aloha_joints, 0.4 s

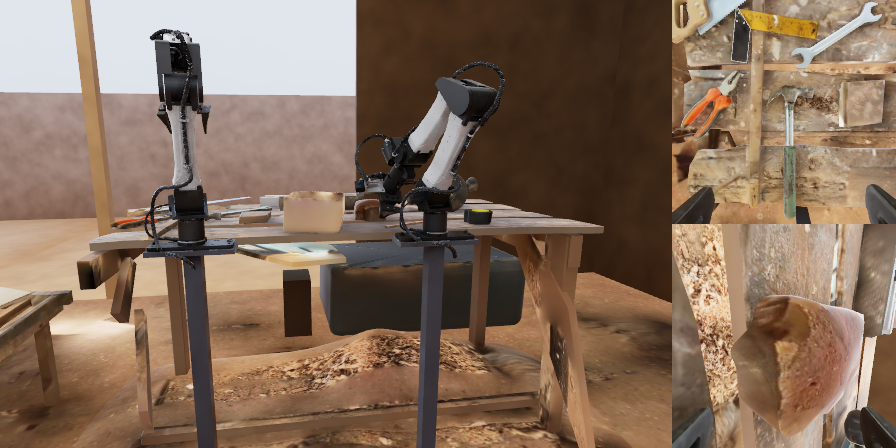R joints 18 58 16 1 2 -78, 273 -228 59, 73 20 -66, 67 -1 74, 94. L joints 13 78 98 -83 6 12, 278 360 296, 46 1 -89, 1 -100 0, 94. Camera -1000 87 237, 97 -13 -19, -13 -99 -1
[0.233, 1.354, 1.704, -1.452, 0.099, 0.201, 1.00, 0.310, 1.020, 0.283, 0.016, 0.031, -1.359, 1.00]

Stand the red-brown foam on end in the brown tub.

[0.233, 1.354, 1.704, -1.452, 0.099, 0.201, 1.00, 0.322, 1.041, 0.274, 0.085, 0.043, -1.367, 1.00]
